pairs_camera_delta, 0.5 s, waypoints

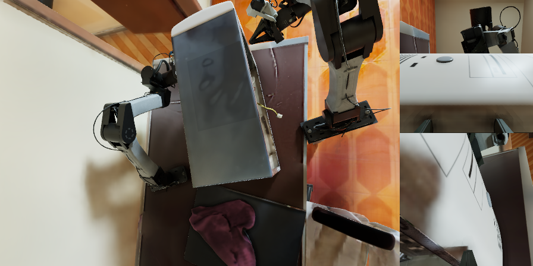R 181 -317 713, -73 38 58, -4 -86 51, 0. L -7 -259 799, 89 -28 -36, -41 -12 -91, 55. Camera 842, -40 -12 -91

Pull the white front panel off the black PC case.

R: position x=+18 y=+11 z=+4 rotation rx=+2.6 ry=-0.4 rz=-0.6 | L: position x=+16 y=+6 z=-25 rotation rx=+2.6 ry=+0.4 rz=+1.1 grip=+1
